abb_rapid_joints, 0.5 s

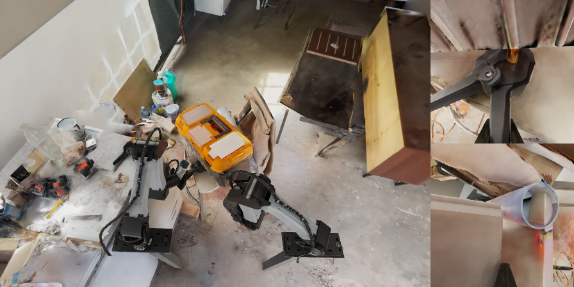R joints 65 153 41 79 67 103, 284 -73 -80, 97 -10 -21, -23 -29 -93, 0. L joints -5 158 37 81 34 24, 347 186 -152, 59 -61 -53, -71 -70 1, 16. Camera -151 34 910, 54 2 -84, 3 -100 -1
T_ROB_R: MoveAbsJ [64.5,152.8,40.9,78.6,66.9,102.8], vmax, fine, tool0;
T_ROB_R: g_MoveTo 0.0;
T_ROB_L: MoveAbsJ [-5.0,157.7,37.4,81.0,33.8,23.7], vmax, fine, tool0;
T_ROB_L: g_MoveTo 16.2;

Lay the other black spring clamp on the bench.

T_ROB_R: MoveAbsJ [65.0,151.6,41.5,86.2,68.0,104.5], vmax, fine, tool0;
T_ROB_L: MoveAbsJ [4.5,130.6,19.9,53.4,38.9,44.9], vmax, fine, tool0;
T_ROB_L: g_MoveTo 0.0;
